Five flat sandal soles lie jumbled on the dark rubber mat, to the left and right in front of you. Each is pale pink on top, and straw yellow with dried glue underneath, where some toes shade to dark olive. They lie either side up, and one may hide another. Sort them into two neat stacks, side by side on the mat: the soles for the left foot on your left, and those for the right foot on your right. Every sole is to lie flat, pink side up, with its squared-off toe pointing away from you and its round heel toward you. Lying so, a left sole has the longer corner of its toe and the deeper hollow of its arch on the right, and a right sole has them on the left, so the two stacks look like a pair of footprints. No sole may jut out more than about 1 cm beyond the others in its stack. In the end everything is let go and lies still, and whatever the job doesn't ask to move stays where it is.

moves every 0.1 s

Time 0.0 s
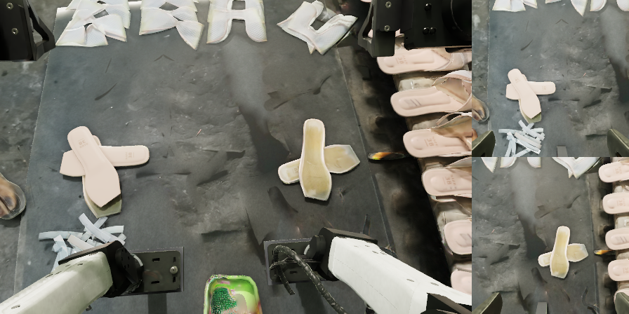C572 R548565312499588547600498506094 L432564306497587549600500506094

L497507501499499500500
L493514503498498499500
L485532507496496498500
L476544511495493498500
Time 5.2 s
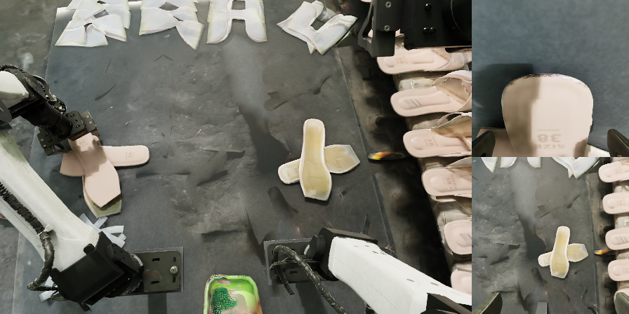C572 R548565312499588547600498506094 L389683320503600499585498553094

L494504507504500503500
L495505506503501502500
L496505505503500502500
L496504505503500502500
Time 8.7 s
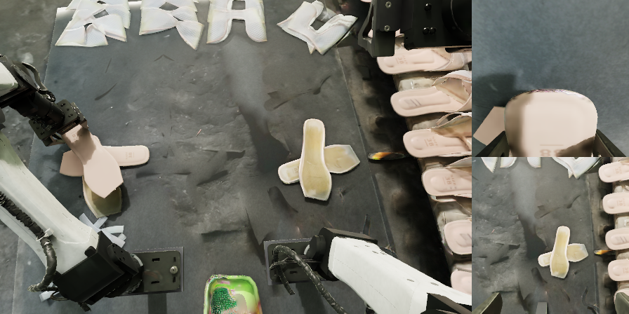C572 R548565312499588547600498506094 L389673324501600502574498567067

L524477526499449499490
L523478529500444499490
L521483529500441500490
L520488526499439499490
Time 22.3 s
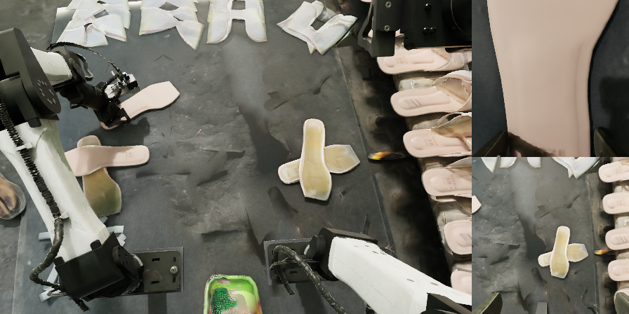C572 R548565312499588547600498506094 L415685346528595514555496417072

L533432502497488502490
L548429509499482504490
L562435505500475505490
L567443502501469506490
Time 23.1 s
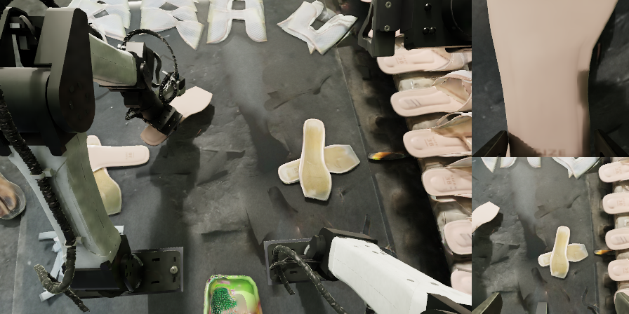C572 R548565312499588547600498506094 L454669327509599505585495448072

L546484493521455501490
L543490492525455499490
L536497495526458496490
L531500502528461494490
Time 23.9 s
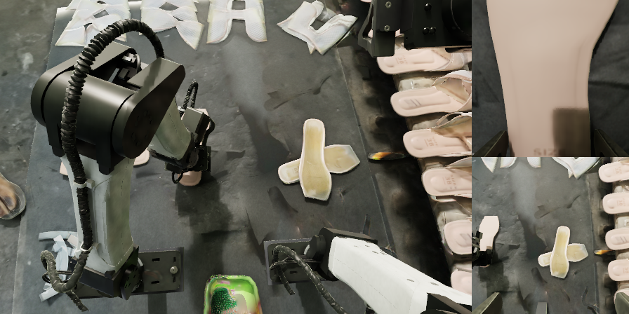C572 R548565312499588547600498506094 L469683308496597524600504500072

L508494528514493495490
L507490525512495496490
L507487523511497497490
L507487521510498497490
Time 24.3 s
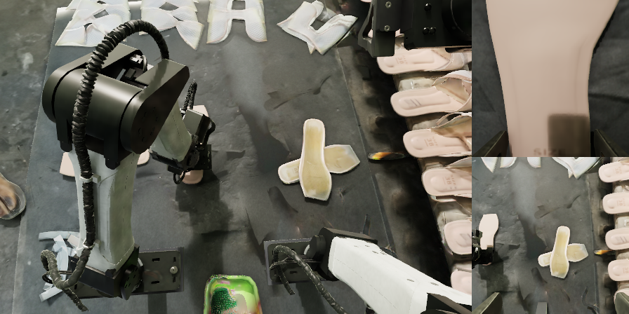C572 R548565312499588547600498506094 L469684309496596528600503503072

L506488519509498497490
L506488518509498498490
L506489516507499498490
L505490513506499498490
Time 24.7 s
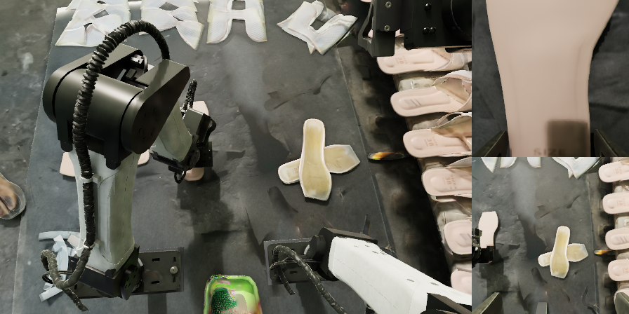C572 R548565312499588547600498506094 L470683312497595532600502505072

L504491510504500498490
L503492508504500499490
L503493506
L502494505
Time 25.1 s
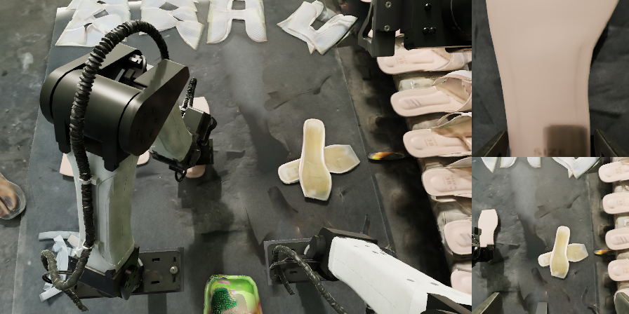C572 R548565312499588547600498506094 L470681314498594535600500505072

L501497502
hold
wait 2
L499507498499499500490
L499514498
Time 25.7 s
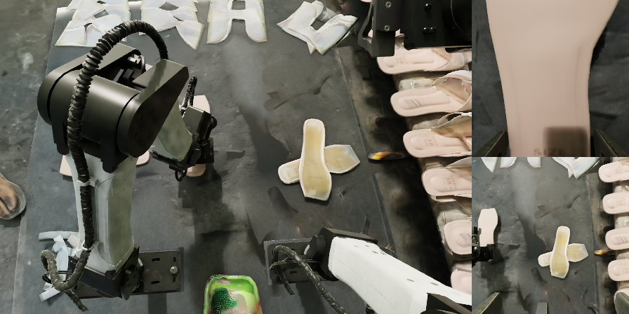C572 R548565312499588547600498506094 L471681314498593536600500505072

L499515497
L498518495
L497518493
L498516494
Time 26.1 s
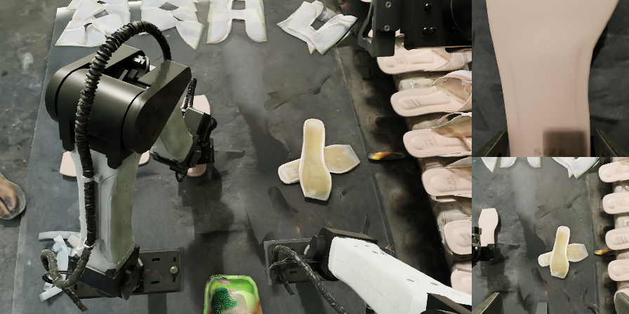C572 R548565312499588547600498506094 L471682315499593537600499506072

L498515494
L498515494
L497514494
L497513494
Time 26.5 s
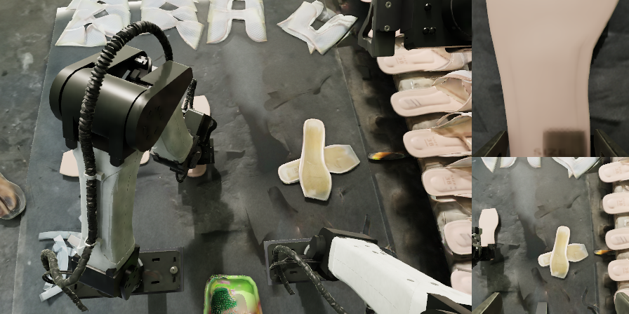C572 R548565312499588547600498506094 L471683315499593537600499506072

L498512494
L498512494
L498512494
L498510495
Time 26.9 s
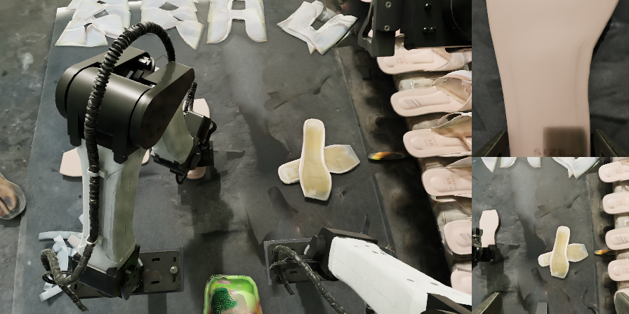C572 R548565312499588547600498506094 L470685313498594535600500506072

L500505499
L501501502
L501500503
hold
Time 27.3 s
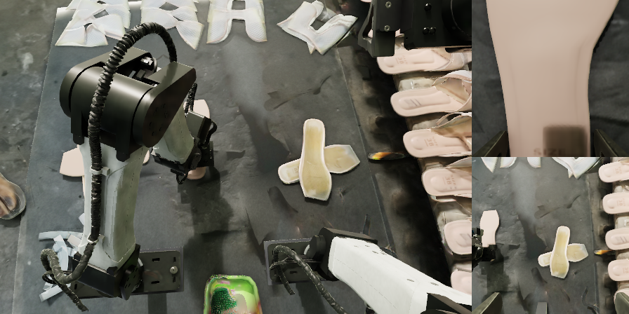C572 R548565312499588547600498506094 L470686313498594535600500506072

hold
hold
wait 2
L500500500500500499523
L500500500500500499523
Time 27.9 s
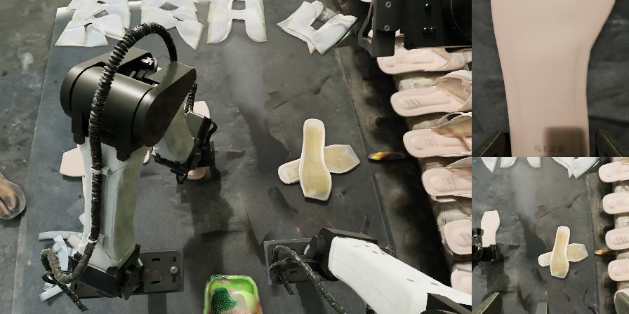C572 R548565312499588547600498506094 L470686314498594535600500506085

L500500499500500499516
L500501498
L499501498
L499501497
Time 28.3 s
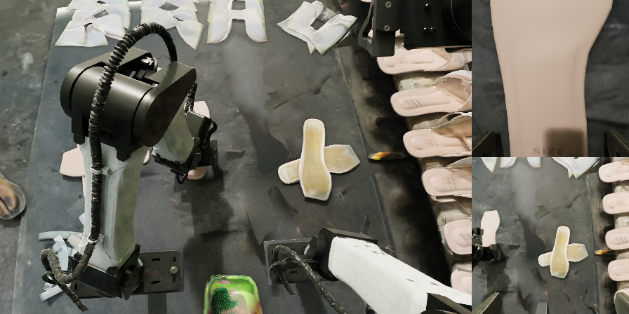C572 R548565312499588547600498506094 L471686314498593536600500506093

L500496497
L500491497
L499479496499500500500
L498467496499499500500
L487460498499489500500
L476462499499479500500
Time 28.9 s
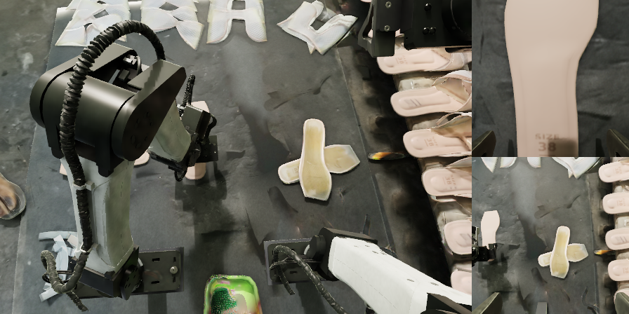C572 R548565312499588547600498506094 L470677316498592538599498510093

L455474493496464501500
L438485488494452503500
L430490486494444503500
L429489489495441503500
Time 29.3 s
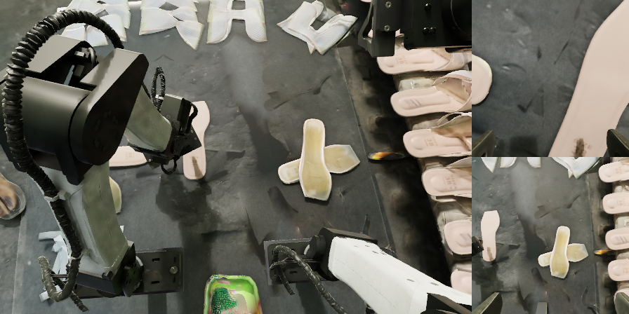C572 R548565312499588547600498506094 L454674315483594530585499553093

L431488495498440504500
L431488496498439504500
L432492491497439504500
L432498483494439503500
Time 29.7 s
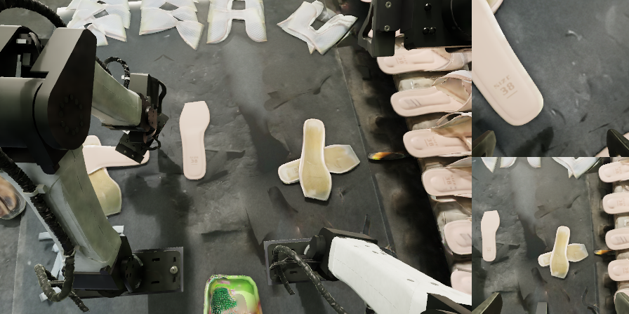C572 R548565312499588547600498506094 L433671320468593519539495592093

L442507475491447503500
L452511471490454502500
L471511472490469502500
L483510474491480502500
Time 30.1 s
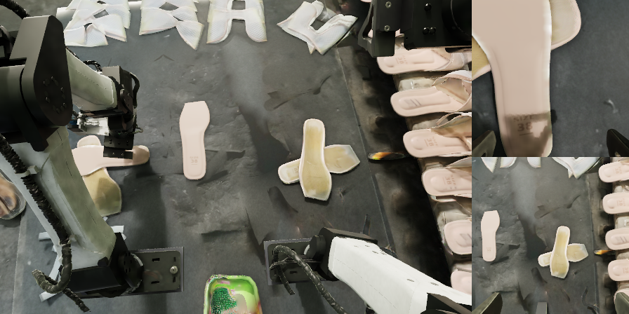C572 R548565312499588547600498506094 L419675319464593502497496600093

L492505478491489502500
L495501481492494502500
L495498484493496502500
L495497485493497502500
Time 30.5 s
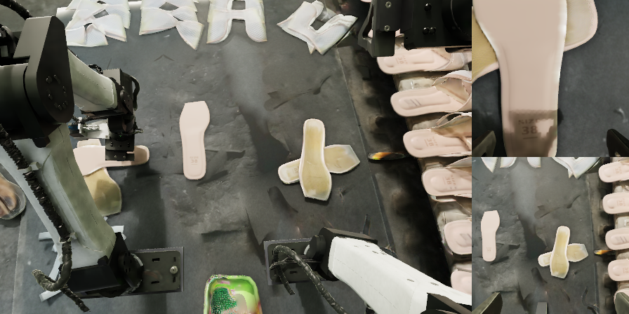C572 R548565312499588547600498506094 L419676317464593499491497600093

L495497485493498502500
L495497485493498502500
L496497486493499502500
L497498490494499501500
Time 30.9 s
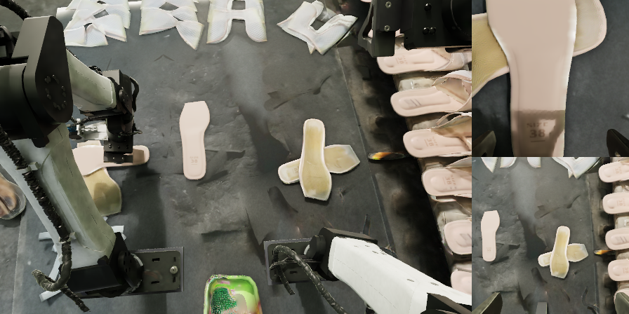C572 R548565312499588547600498506094 L418676315462593495490501599093

L499498493496500501500
L499499496
L500500497
hold
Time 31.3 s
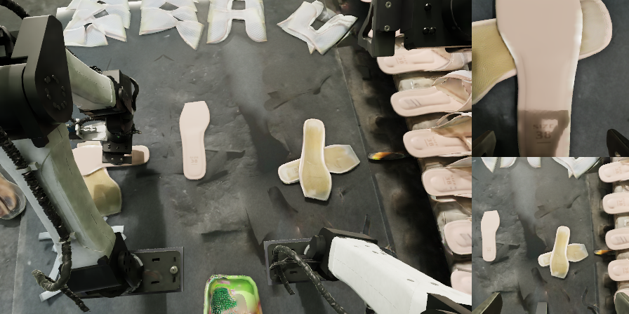C572 R548565312499588547600498506094 L418675314462592493489504599093

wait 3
L500507498
L501513497
L501520496
L500524497
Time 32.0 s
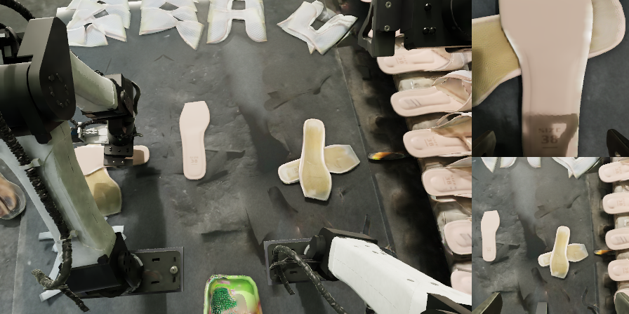C572 R548565312499588547600498506094 L418679312462592490489506599093

L500522499
L500519502503500500500
L500515503504500500500
L500512503504500500500
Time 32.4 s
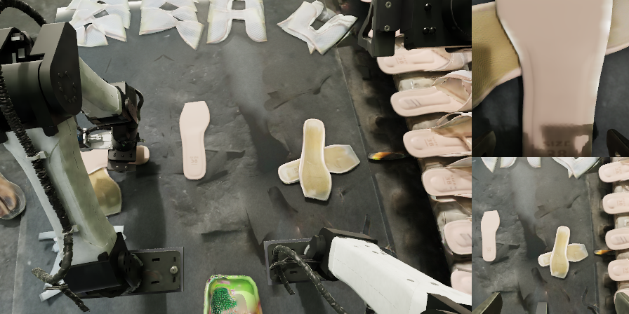C572 R548565312499588547600498506094 L418684310462592489489507599093

L499509505504500500500
L500508504504500500500
L500507503503500500500
L500507503
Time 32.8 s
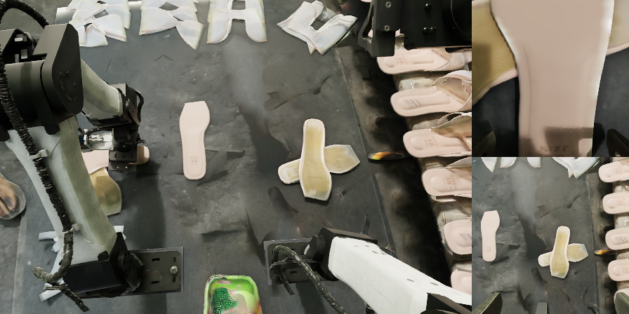C572 R548565312499588547600498506094 L418685310462592490489506599093

L500506503
L500505503
L500504504503500500500
L500504504503500500500
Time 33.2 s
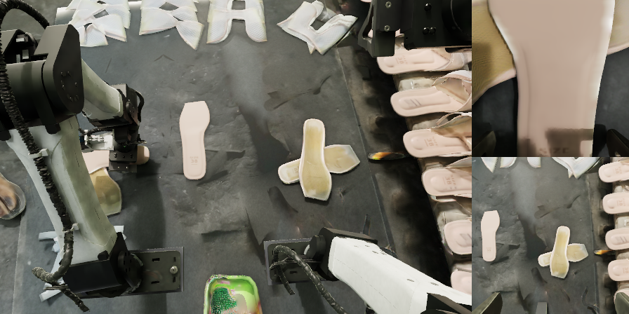C572 R548565312499588547600498506094 L418686311462592491489506599093

L500503503
L501503501
hold
L501501498
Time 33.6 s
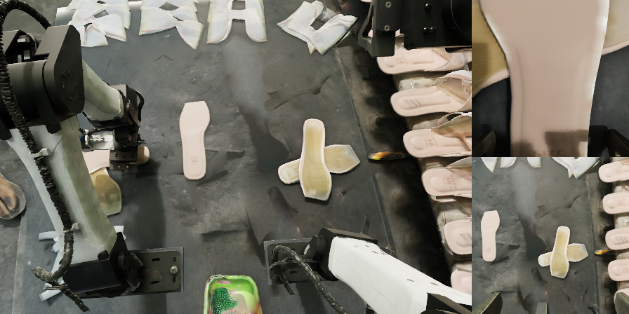C572 R548565312499588547600498506094 L418686312462592492489504599093

L501501498
L501501498
L501501498
L501501498
L501501498
L501501498
L501501498
R501505501 L501501498499500499461
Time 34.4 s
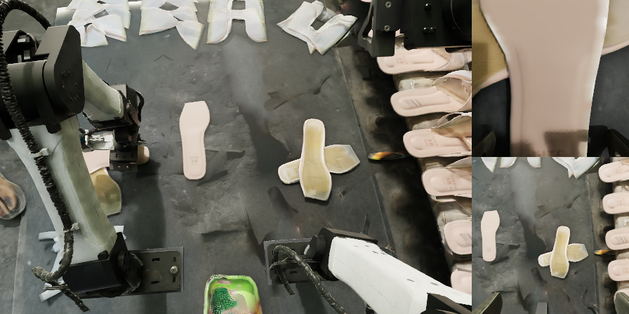C572 R548565312499588547600498506094 L418686312461592493489503599084

R501510502499500500500 L501501498500500499461
R503524504497501500500 L501501498499500499480
R504534508496501500500 L501500499500500499487
R507546511495502500500 L501495498499500499487
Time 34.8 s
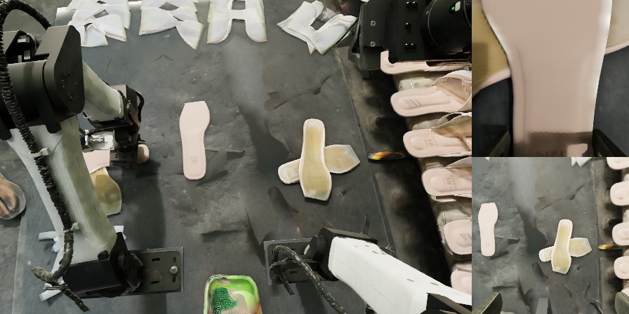C572 R548574312498592540600500506094 L418686311461592493489503599068

R509551515496502500500 L501490498499500499487
R511556518496503499500 L502476498
R512558520496503499500 L502463498
R513560522496503499500 L513453502500507499490
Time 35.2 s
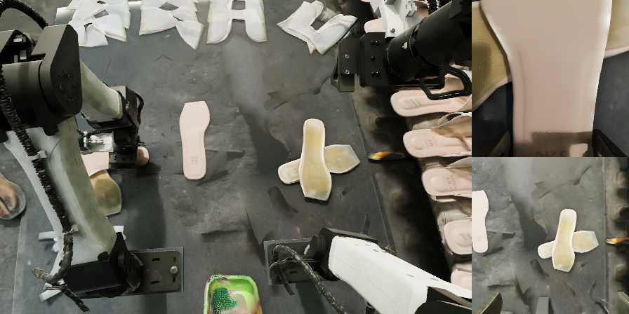C572 R550593314497595531600502504094 L418683309462592491489506599068

R514561522495504499500 L523448510502513499490
R515561522495504498500 L546456511502525499490
R515562521495504498500 L566466510500537498490
R515563520495504498500 L578476509499544498490
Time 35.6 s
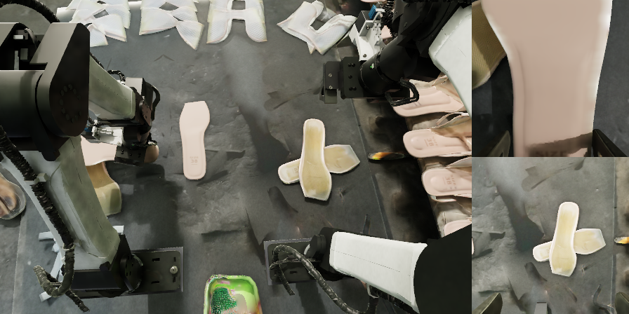C572 R552614319497598522600503502094 L432673310461592501513505599068

R515563518495505499500 L581479512500547497490
R514563518495505499500 L581481518502547497490
R514564517494505499500 L583482522504548496490
R513565516494505499500 L585486524505549495490
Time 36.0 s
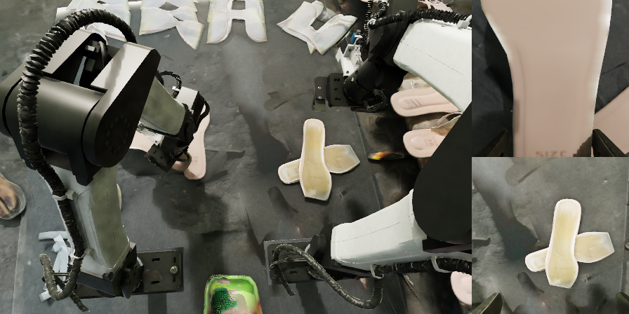C572 R555634324497599513600504499094 L456672310466593514558509581068

R513566514493505498500 L587488523505549494490
R513565512493505498500 L590491524505549494490
R514564512493505498500 L593493525505549493490
R514560514494505499500 L591500525505548493490
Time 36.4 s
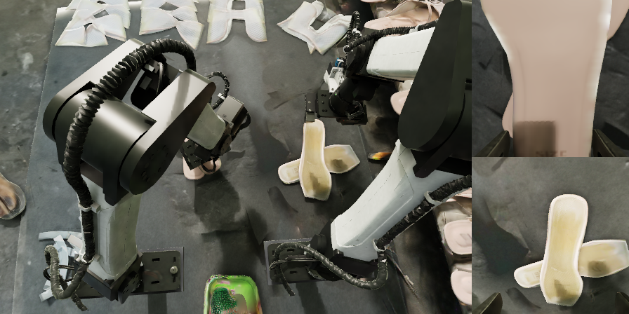C572 R557656325496600502600504497094 L480672312479594528589506544068

R515556519495505498500 L587507521504546494490
R513548517497504498500 L567515515503537495490
R511542512497504498500 L553519513503528495490
R508530504497503498500 L537515512504518494490
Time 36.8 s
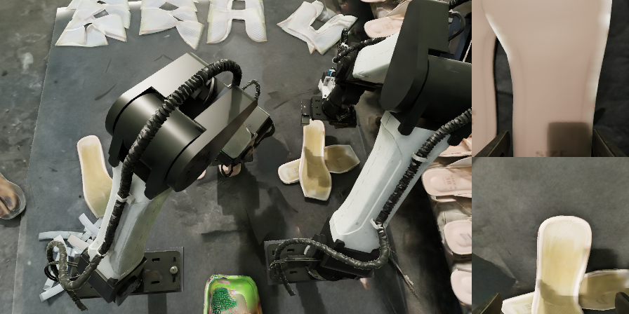C572 R560672330497600499600503495094 L495680313490595530599506513068

R507521502498503498500 L528510513504512494490
R506512500499503498500 L525500514505508493490
R506507500499503499500 L525494515505506493490
R505506499498503499500 L524492515505505493490
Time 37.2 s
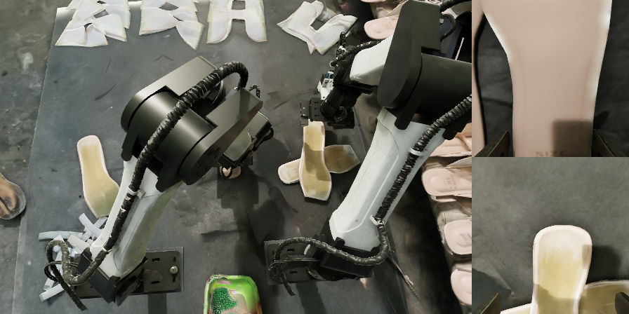C572 R560674331497600500600503494094 L496683313492595531599506509068

R504506497497502499500 L523492514505505494490
R504506496497502499500 L522492513505504494490
R504506495497502499500 L521492513504504494490
R503506494497502500500 L519493511504504495490
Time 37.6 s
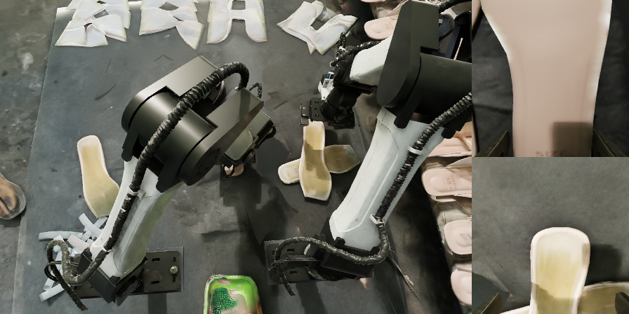C572 R561675331498600499600502493094 L499682315495594533600503507068

R502503496 L514494507502503497490
R501501498 L507496503
L503498501
R499500497
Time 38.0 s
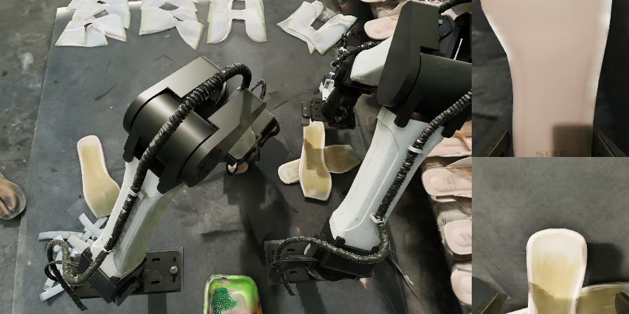C572 R562676331498600499600502492094 L501682316498594534600501505068

R499500496
R499500496
R499500496
R499500496
R499500497
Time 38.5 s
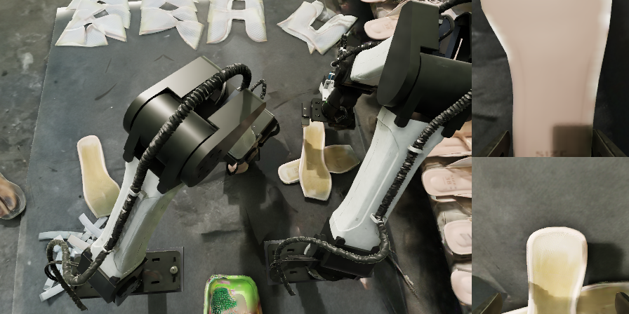C572 R561676331498600498600502492094 L502682316498594534600500505068

R499500498
hold
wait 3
R501508498500500499500 L499505500501500500490
R502516496500501499500 L499511501502501501490
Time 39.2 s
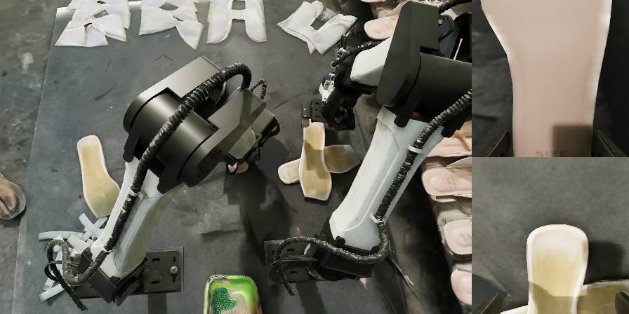C572 R561676330498600497600502492094 L502682316498594534600500505068

R502523495 L499513500
R502525498 L498514500
R502522501503501498500 L499512500
R502518503504501498500 L500509502
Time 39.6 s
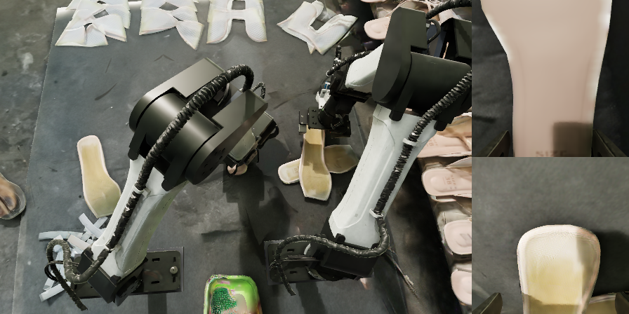C572 R561683328497600494600502491094 L501684315498594534600501504068

R502514504504501498500 L500508502
R502511503504501499500 L500509502
R501509502503500499500 L499508501
R501508502503500499500 L499507501
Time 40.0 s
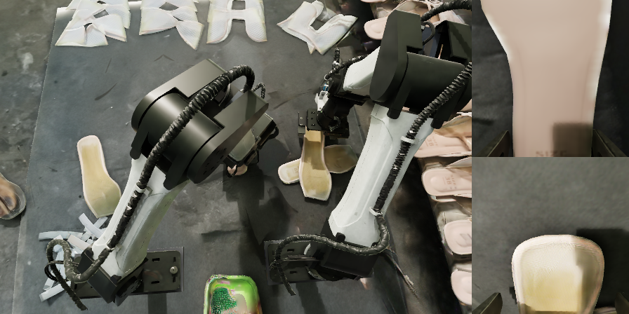C572 R561686328498600495600502491094 L501685315498594534600501504068

R501507502503500499500 L500506501
R501507502 L500506501
R501505502 L499506501
R501505501 L499505501
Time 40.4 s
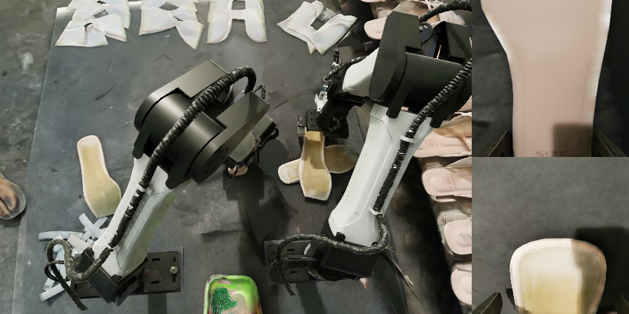C572 R561686328498600495600502491094 L502686315498594534600500504068

R501504501 L498503502
R501504501 L498501502
R501504500 L498500501
R501504500 L498500500
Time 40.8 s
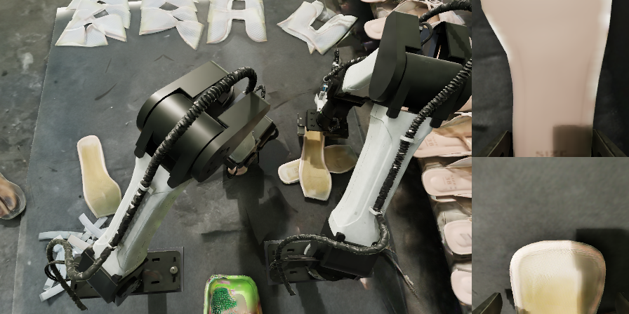C572 R561687328498600496600502491094 L502686316498593536600500503068

R501503500 L498500499
R501502501 L498501499
L498501499
L499501499
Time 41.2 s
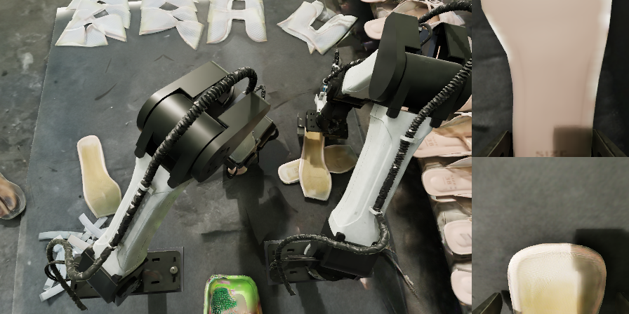C572 R562687329498600498600501491094 L501686316498593536600501504068

L499501499
hold
hold
hold
R499500499499500500460 L499500499499499500527
